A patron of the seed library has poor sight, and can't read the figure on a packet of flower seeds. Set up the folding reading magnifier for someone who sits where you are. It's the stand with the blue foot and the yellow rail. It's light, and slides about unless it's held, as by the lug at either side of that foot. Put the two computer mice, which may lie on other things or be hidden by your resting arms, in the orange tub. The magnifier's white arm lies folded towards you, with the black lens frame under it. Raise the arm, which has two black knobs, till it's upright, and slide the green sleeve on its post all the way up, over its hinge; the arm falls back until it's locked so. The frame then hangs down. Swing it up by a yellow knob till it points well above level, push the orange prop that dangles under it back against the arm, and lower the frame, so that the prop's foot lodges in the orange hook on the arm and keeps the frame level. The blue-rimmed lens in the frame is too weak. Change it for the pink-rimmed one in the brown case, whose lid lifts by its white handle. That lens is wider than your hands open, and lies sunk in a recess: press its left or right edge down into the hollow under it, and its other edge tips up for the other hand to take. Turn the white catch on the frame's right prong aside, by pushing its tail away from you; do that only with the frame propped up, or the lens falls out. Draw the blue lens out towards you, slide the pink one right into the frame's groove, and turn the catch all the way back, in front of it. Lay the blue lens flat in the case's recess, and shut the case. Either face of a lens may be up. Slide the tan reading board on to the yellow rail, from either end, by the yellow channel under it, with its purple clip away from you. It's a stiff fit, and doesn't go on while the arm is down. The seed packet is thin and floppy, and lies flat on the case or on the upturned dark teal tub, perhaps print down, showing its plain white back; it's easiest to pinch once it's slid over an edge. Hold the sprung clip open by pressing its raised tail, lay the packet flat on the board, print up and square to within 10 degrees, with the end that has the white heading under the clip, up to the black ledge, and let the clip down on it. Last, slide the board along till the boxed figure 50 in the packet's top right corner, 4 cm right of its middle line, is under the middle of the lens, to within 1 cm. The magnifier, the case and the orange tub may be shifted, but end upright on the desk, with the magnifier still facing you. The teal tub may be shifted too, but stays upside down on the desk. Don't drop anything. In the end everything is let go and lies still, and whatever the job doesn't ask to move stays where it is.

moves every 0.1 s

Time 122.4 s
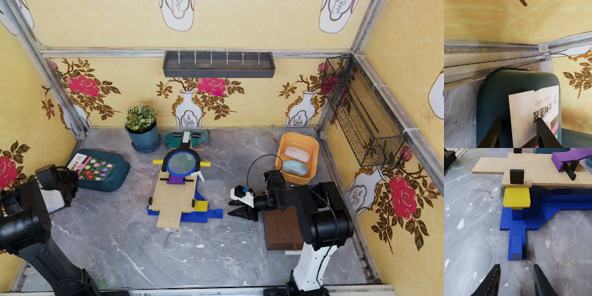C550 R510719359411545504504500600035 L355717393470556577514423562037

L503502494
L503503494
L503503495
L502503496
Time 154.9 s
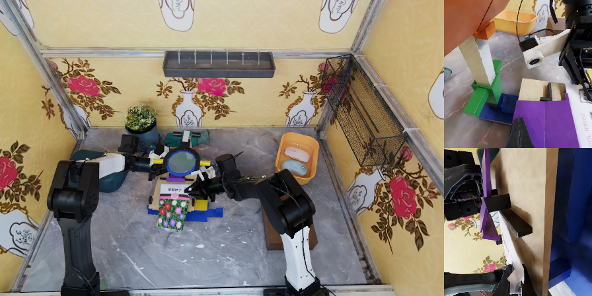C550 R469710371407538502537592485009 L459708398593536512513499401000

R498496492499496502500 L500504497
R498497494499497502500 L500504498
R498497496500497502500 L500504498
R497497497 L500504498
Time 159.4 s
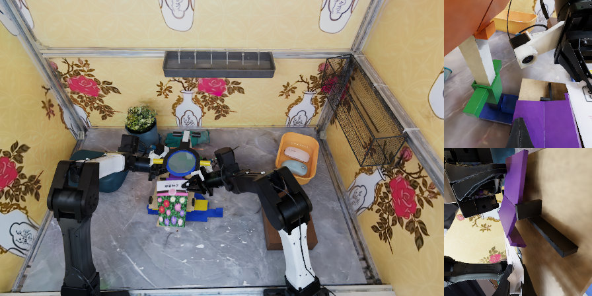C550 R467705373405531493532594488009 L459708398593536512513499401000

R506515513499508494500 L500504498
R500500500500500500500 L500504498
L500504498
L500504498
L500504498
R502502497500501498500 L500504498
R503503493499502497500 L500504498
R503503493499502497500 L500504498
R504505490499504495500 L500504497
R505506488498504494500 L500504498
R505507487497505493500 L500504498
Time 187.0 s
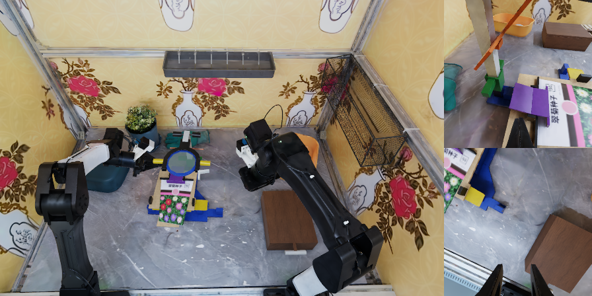C550 R525672355481596522589507545030 L448699395592537511513497401000

R512499488499511501500
R513499488499511501500
R513498488499511500500
R511498490499509500500
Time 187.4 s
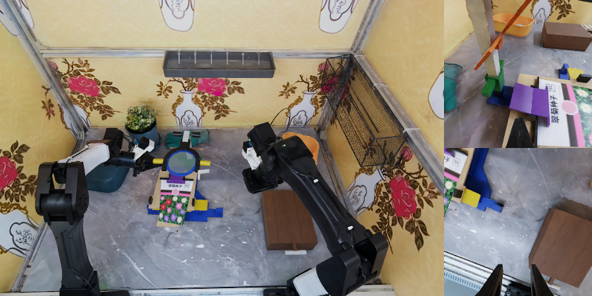C550 R527673353482596523593509535030 L448699395592537511513497401000

R508498491499506499500
R507497492499503499500
R506497492
R506497492
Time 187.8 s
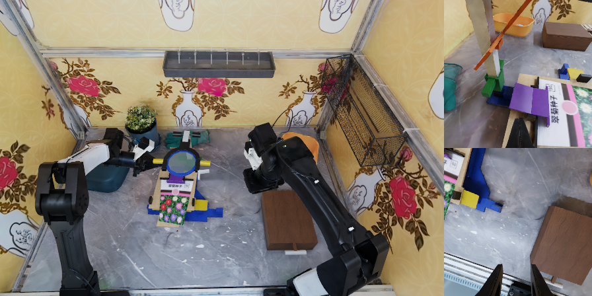C550 R528673353482596523594510532030 L448699395592537511513497401000

R506497492
R506498492
R505499493
R503501495
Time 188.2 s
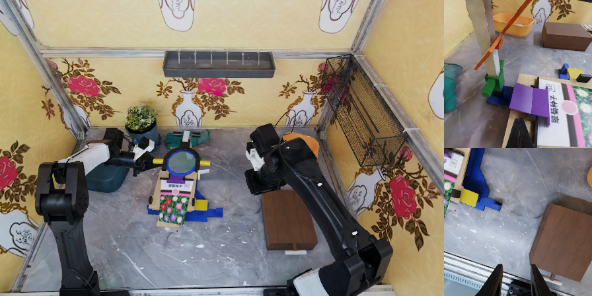C550 R529672351483596523594509532030 L448699395592537511513497401000

R502501498
hold
hold
hold
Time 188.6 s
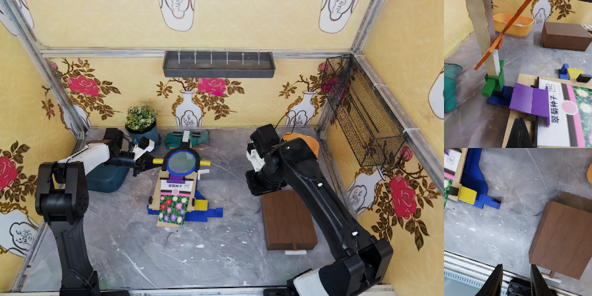C550 R529672351484596522595509532030 L448699395592537511513497401000

hold
R505504496499508501500
R511507492498516503500
R516510488497523504500
R517507488498526505500
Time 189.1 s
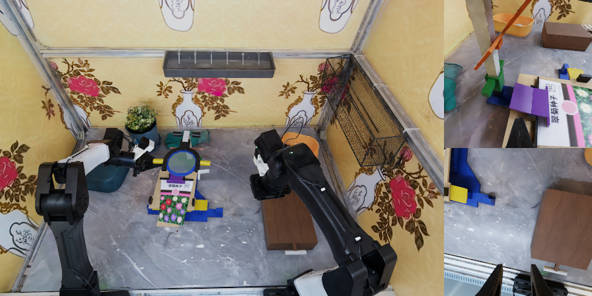C550 R533676347486597520598511517030 L448699395592537511513497401000

R515507489499527505500
R515508489499528505500
R514510489499528505500
R514510490499529505500
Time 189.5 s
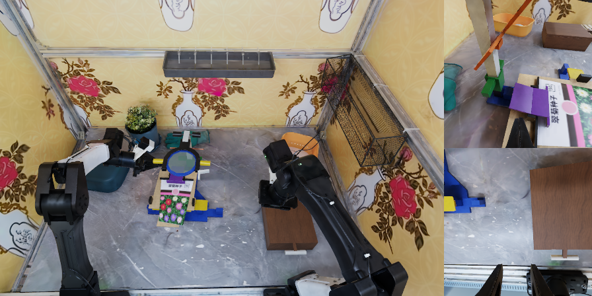C550 R538679341488597520598514490030 L448699395592537511513497401000

R514511490499529505500
R514511490499529504500
R514512490499529504500
R513513489499529504500
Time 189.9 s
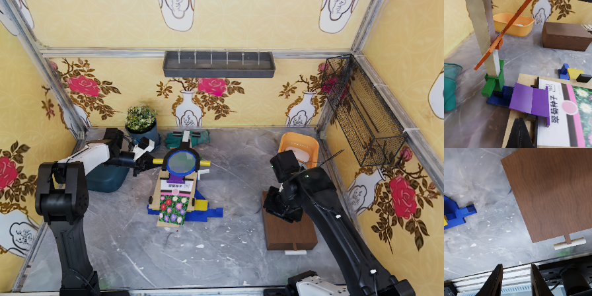C550 R543683336490597520591517462030 L448699395592537511513497401000

R513514489499529504500
R513514489499529504500
R513514490500529504500
R513515489500529504500
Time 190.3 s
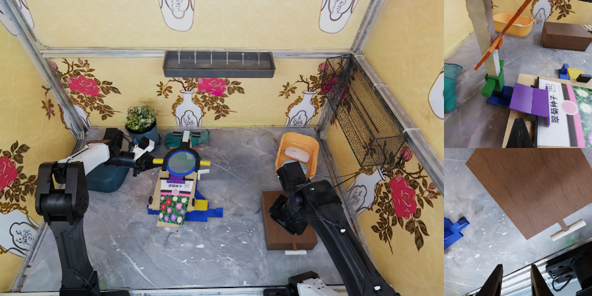C550 R547688331492598520576518438030 L448699395592537511513497401000

R512516489500529503500
R512516489499529503500
R511517489499529503500
R512518489499529503500
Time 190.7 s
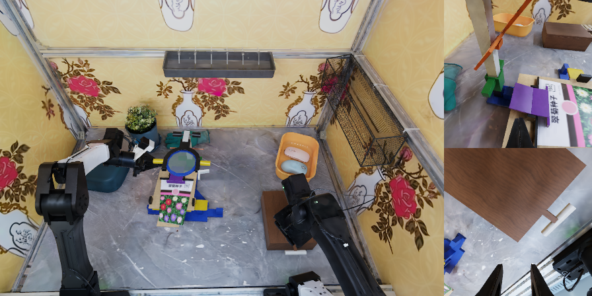C550 R550694326495598519555519419030 L448699395592537511513497401000

R511518489500529503500
R511518489500529503500
R510517490500527502500
R509515491500524502500
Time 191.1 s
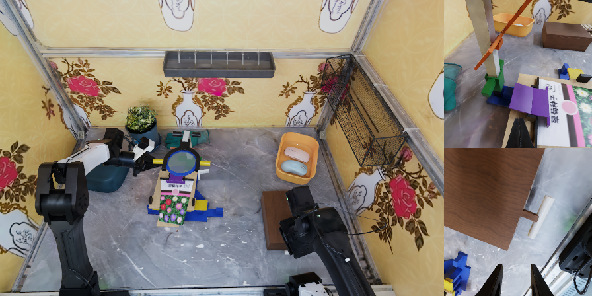C550 R553700322496598519530519407030 L448699395592537511513497401000

R508512493500521501500
R506507497500515500500
R506507498500512500500
R505507498500511500500
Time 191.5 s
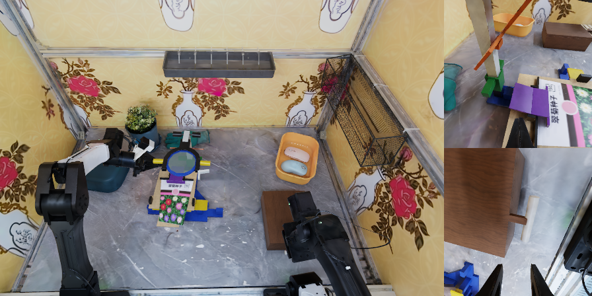C550 R554702320497598520515520403030 L448699395592537511513497401000

R506508496500510500500
R505507496500510500500
R505507497500510500500
R505507497500509500500
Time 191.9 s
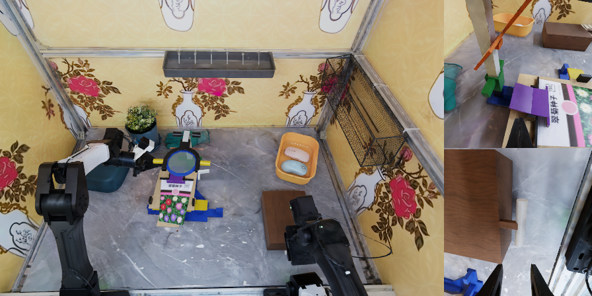C550 R555704318498598519506519402030 L448699395592537511513497401000

R504505498500507499500
R503502500500504499500
R502501501
R503501501
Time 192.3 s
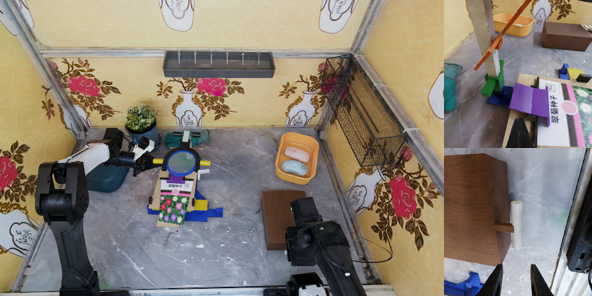C550 R556705318498598519501519402030 L448699395592537511513497401000

R502501501
R502501501
R502501501
hold
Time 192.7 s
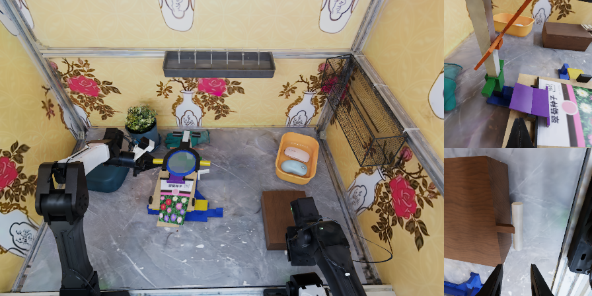C550 R556705318499598520501520402030 L448699395592537511513497401000

hold
hold
hold
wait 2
R500506501
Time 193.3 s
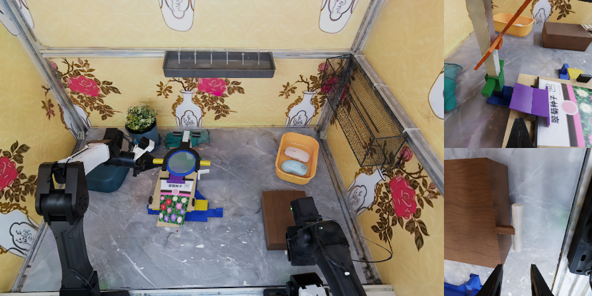C550 R556706318500598519501519402030 L448699395592537511513497401000

R501512502
R501516503500499500500
R501516505
R500510505502497500500
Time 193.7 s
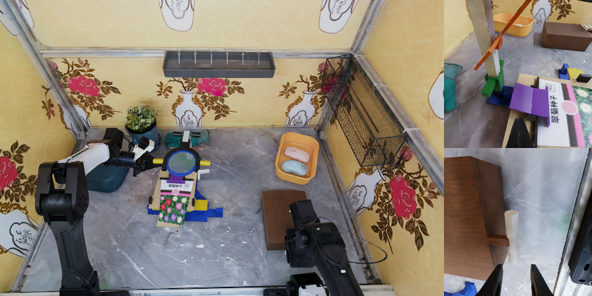C550 R557711318500598517501517402030 L448699395592537511513497401000

R499504505502497500500
R499504505502498500500
R499507505
R499511504
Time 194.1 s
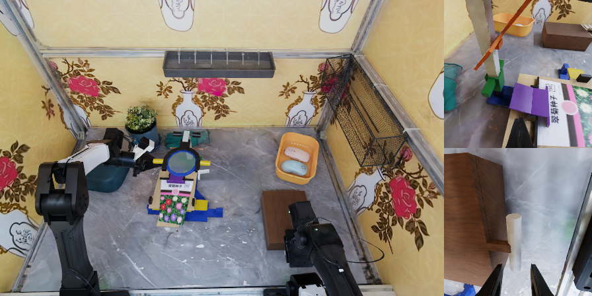C550 R557713319500598518501518402030 L448699395592537511513497401000

R499512505
R499511505
R499511506
R499507505
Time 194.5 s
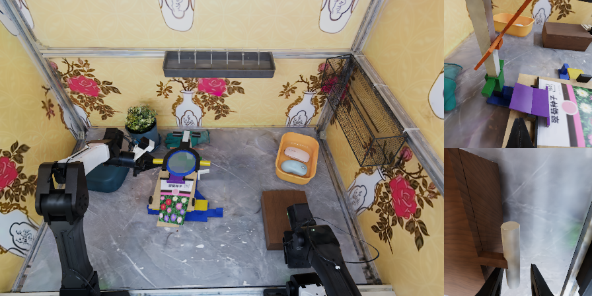C550 R557718319500598517501517402030 L448699395592537511513497401000

R499503505
R499499504
R500499503
R500499501501499500494
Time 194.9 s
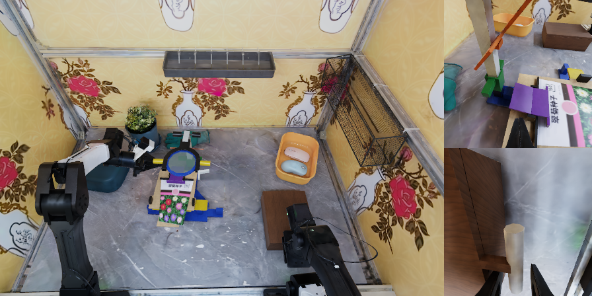C550 R557718320500598519501519402029 L448699395592537511513497401000

R500499501501499500494
R499499501500498500488
R500499500500499500488
R500499500500499500489
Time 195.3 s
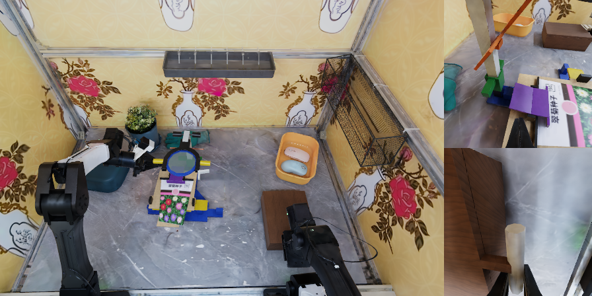C550 R557718320500598519502519402014 L448699395592537511513497401000

R500499500500500501491
R499499501501499501492
R499499501501499501495
R499499501501499500495
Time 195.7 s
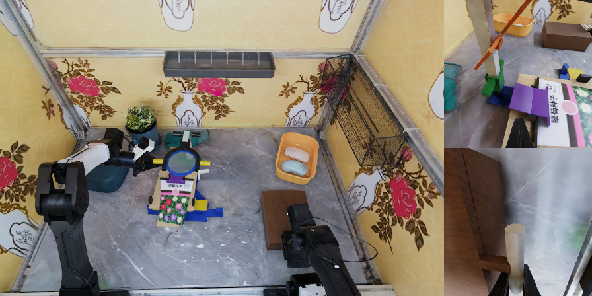C550 R557718320500598519502519402014 L448699395592537511513497401000

R499493501502499500504
R499488501504499501500
R500483502505500501500
R499478503506500500500
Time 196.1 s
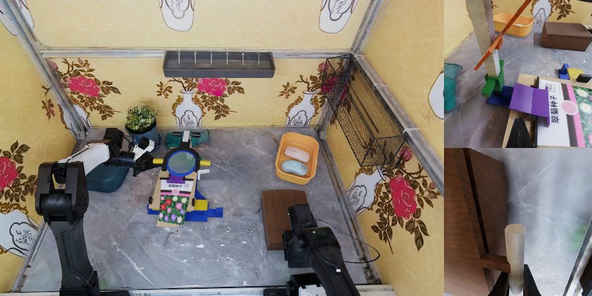C550 R557716320500598522502522402014 L448699395592537511513497401000

R499464506509499500500
R499452509513500501500
R499444514516500501500
R499442518518500501500
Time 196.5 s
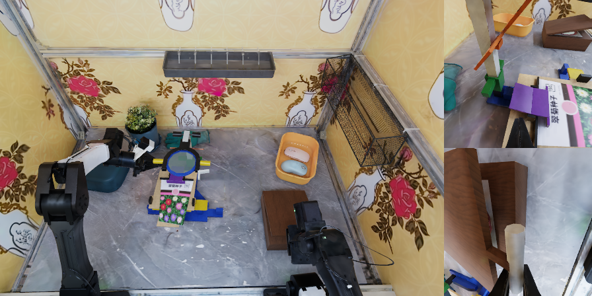C550 R557702323499594535502535406014 L448699395592537511513497401000

R499445523517500500500
R499446527518500500500
R498448532518500500500
R498450535518500500500
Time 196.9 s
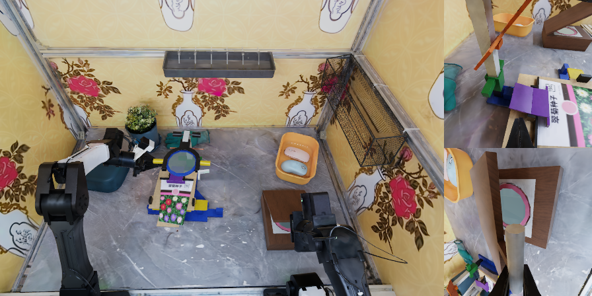C550 R557687331499587550502550413014 L448699395592537511513497401000

R498451540519500501500
R498450546521500501500
R498450554523500501500
R497450560524499501500
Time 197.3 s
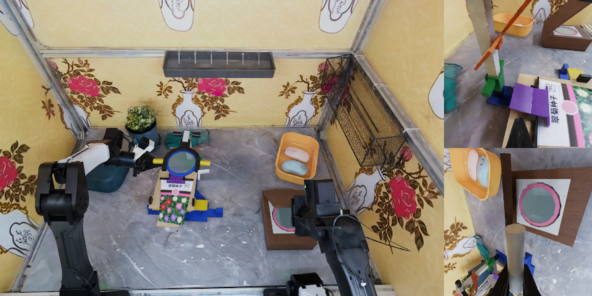C550 R557676340499580560502560420014 L448699395592537511513497401000

R496454563524499501500
R496460564523499501500
R496469554519499501500
R496475552517499501500
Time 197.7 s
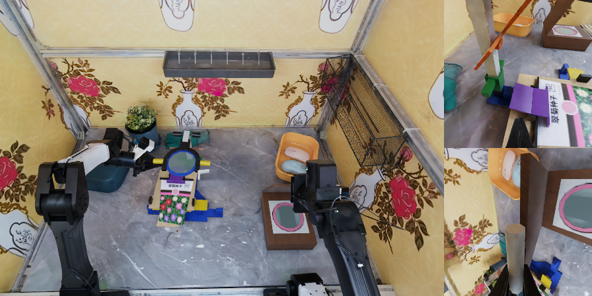C550 R556666355499568573501573432014 L448699395592537511513497401000

R496479551516499501500
R496482546514499501500
R496485547513499501500
R496488548513499501500
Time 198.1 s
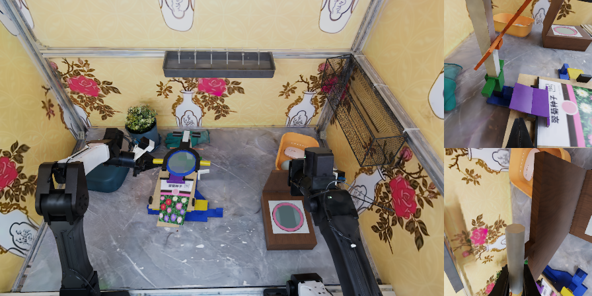C550 R556662368499559581501581441014 L448699395592537511513497401000

R496490543512499501500
R495493541512499501500
R495497537510499501500
R496500533509499501500
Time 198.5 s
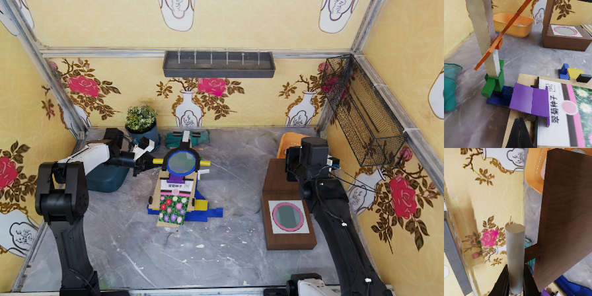C550 R556661380499551586501586449014 L448699395592537511513497401000

R497500529508499501500
R497500521507499501500
R496501518506499501500
R496501516505498501500
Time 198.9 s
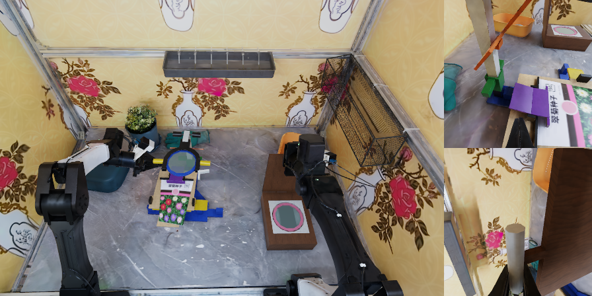C550 R556661386499547588501588453014 L448699395592537511513497401000

R496501516505499501500
R496501513504499501500
R496501512504498501500
R497501512504499501500
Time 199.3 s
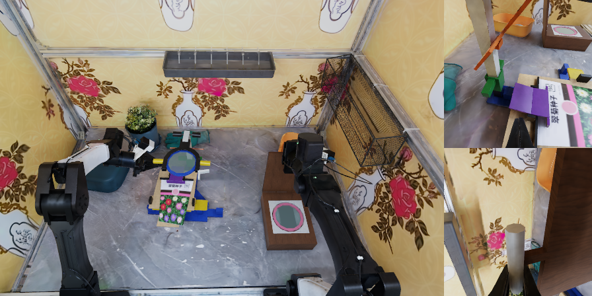C550 R556662389499545589501589455014 L448699395592537511513497401000

R496501514504499501500
R495501513504498501500
R496501511504499501500
R496500508503499501500
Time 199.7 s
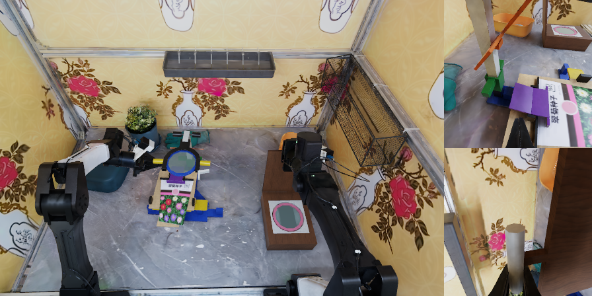C550 R556662391499543590501590457014 L448699395592537511513497401000

R496500506503498501500
R497500505
R497500505
R495500505
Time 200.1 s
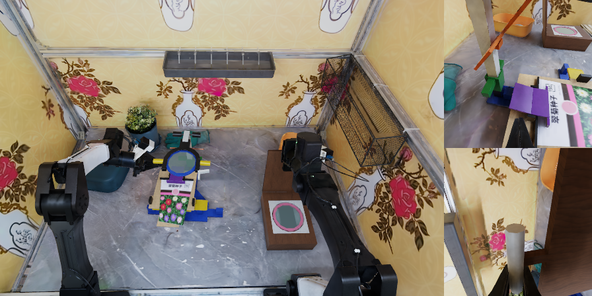C550 R556662392499542591501591458014 L448699395592537511513497401000

R496499504
R497499503
R498499501
R498499500
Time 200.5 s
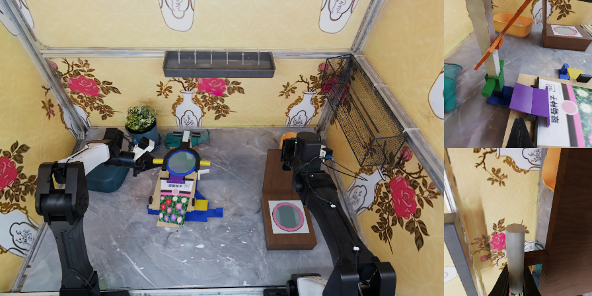C550 R556662392499541591501591459014 L448699395592537511513497401000

R498499500
R498499500
R498499500
R497499500
R497499500
R498499500
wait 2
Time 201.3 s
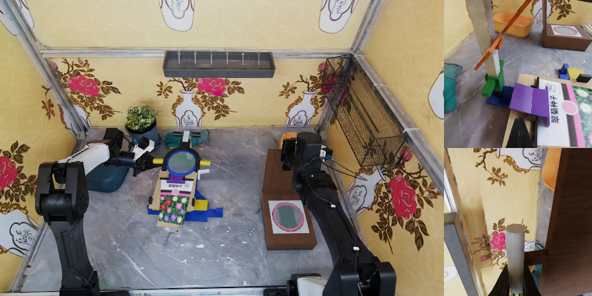C550 R556662392499541591501591459014 L448699395592537511513497401000

R499499500500500500514 L487495498
R499499500500500500514 L475491497
R500499500500501500510 L464485496
R503499500 L459485496
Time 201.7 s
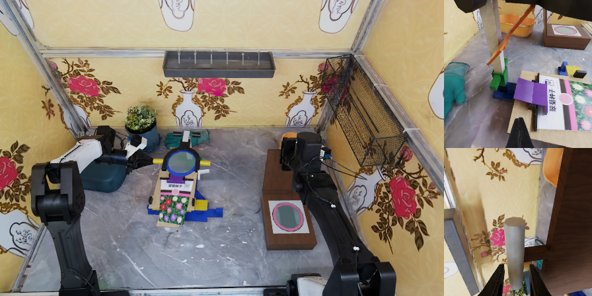C550 R554662392495541591501591459026 L440694396591538514515500401000

R504499500500503499500 L482495481501503499500
R505499500500503499500 L507504466502506499500
R505499500500503499500 L525508456505508499500
R505499500500503499500 L523497469508507500500
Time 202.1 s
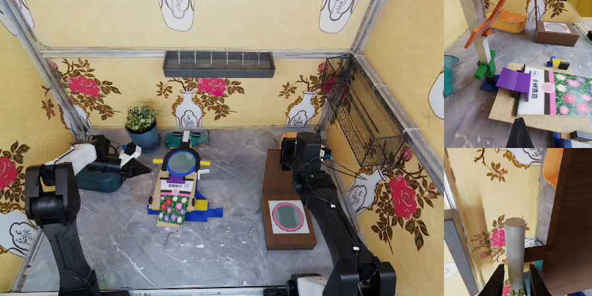C550 R555662392497541591501591459026 L440698386592538509511497401000

R504496493 L521488477514506500500
R502493487 L520490478516505501500
R501490480 L524496468514505501500
R501491482 L520496479512504501500
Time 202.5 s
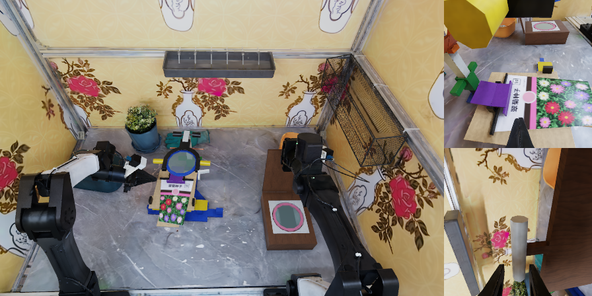C550 R555660390498540592501592460026 L446696375592538508505508400000

R501494481 L521495482513504501500
R501498480 L521498482513503501500
R501499476497500500500 L525500473513504502500
R500500480 L520498482511503502500
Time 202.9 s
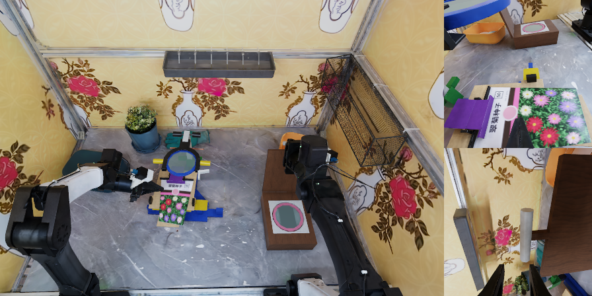C550 R556656385499538592501592462026 L454696366593537506499517401000

R502510483495496497500 L520497485513503502530
R503520486493491494500 L522500484514502502530
R504527486491487491500 L526502476514503503518
R502521487493489493500 L521499485512502502500
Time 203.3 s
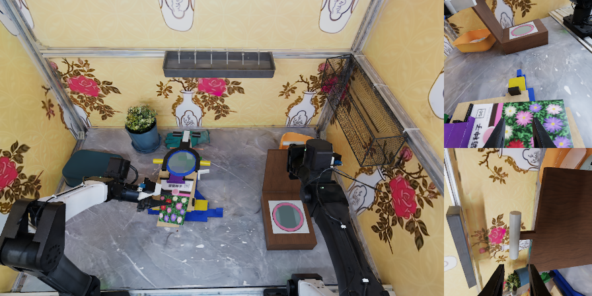C550 R558659382497543590508590457026 L462697357593538503493526404029

R498518486495487493500 L522497491514502502500
R498518485495485492500 L524499490515502502500
R500521484494483491500 L530502481516503503500
R499517487495486493500 L524499488513502502500
